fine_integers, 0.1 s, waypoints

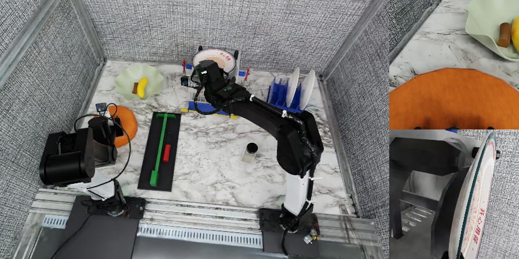R 475 -3 227, 90 1 -44, 44 4 90, 5. L 332 404 74, 87 26 -42, 29 -96 -1, 50. Camera -161 22 871, 51 3 -86, 9 -100 1
47499,-329,22710,15033,15722,9466,483,33217,40380,7422,-24924,-3632,-15927,4993

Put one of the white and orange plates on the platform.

48141,-933,24422,15103,14837,9881,0,33164,40406,7340,-24978,-3595,-15970,4988
